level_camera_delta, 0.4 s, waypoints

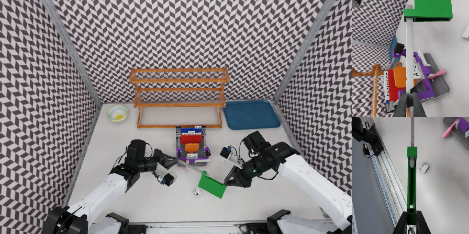R 183 711 256, -64 75 -14, 44 51 74, 14. L -22 721 351, 86 40 31, -24 86 -45, 10. Camera 875, -2 77 64, 100 2 0

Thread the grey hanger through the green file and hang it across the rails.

R500500500500500500486 L518497495501498499490
